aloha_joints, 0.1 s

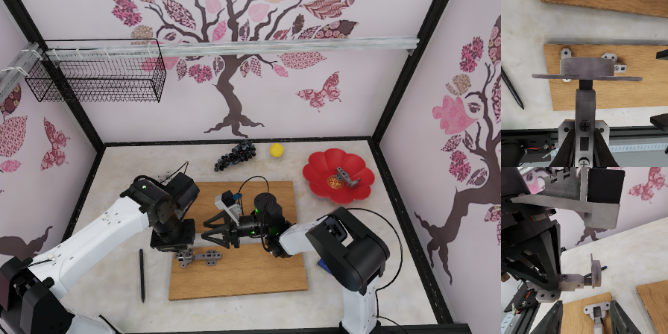R joints 38 109 46 54 -54 14, 266 73 159, -3 100 -8, 94 0 -35, 44. L joints -36 88 77 -76 5 -38, 216 133 162, 1 -9 -100, 3 -100 9, 16. Camera -115 -47 891, 63 -1 -77, -2 -100 -1
[-0.628, 1.528, 1.351, -1.329, 0.079, -0.656, 0.17, 0.658, 1.899, 0.806, 0.947, -0.937, 0.238, 0.47]

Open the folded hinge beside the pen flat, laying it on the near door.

[-0.643, 1.530, 1.369, -1.362, 0.079, -0.657, 0.00, 0.659, 1.899, 0.805, 0.952, -0.918, 0.237, 0.47]
